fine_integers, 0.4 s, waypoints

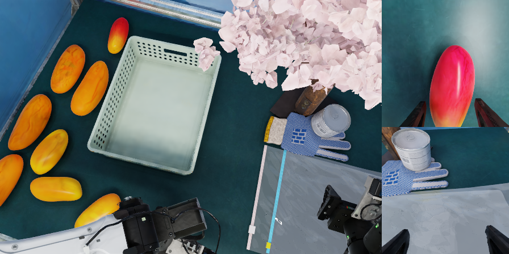R 371 -309 59, 81 1 -59, 1 -100 -1, 92. L 156 54 37, -2 -17 -98, -99 10 0, 61. Camera 161 6 762, 35 11 -93, 31 -95 0
37135,-30918,5921,-27884,-11,-14247,9155,15620,5416,3722,20162,-22315,1770,6085

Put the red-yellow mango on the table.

37135,-30917,5923,-27884,-12,-14249,9180,14657,7125,7573,20312,-22410,598,6226
